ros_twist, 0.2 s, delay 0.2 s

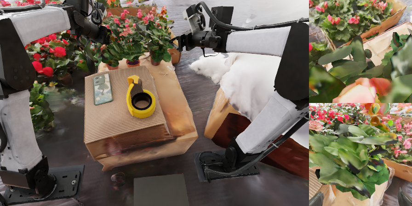R 496 -189 456, 74 56 -37, 60 -80 0, 91. L 571 141 415, 66 -33 -68, -43 -90 2, 64. Camera -77 -1 790, 57 -11 -82, -11 -99 5

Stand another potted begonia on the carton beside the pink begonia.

right_twist: {linear: {x: 0.000, y: 0.000, z: 0.000}, angular: {x: 0.00, y: 0.00, z: 0.00}}
right_gripper: {position: 0.092}
left_twist: {linear: {x: 0.001, y: 0.000, z: -0.028}, angular: {x: 0.00, y: 0.00, z: 0.01}}
left_gripper: {position: 0.060}
